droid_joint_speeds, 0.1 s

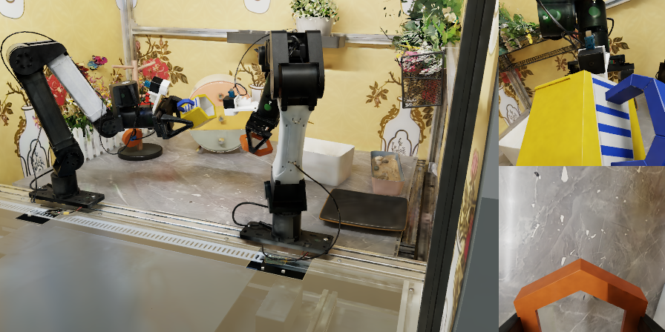R joints 25 69 60 -66 -16 -69, 200 -161 173, 11 36 -93, 98 10 15, 79. L joints -40 74 14 66 41 15, 182 17 226, 17 -98 7, -93 -19 -33, 68. Camera -887 -568 528, 87 34 -34, 37 -93 0

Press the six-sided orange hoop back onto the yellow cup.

[0.18, -0.10, 0.45, 0.00, -0.47, 0.15, 0.28, 0.00, 0.00, 0.00, 0.00, 0.00, 0.00, 0.39]
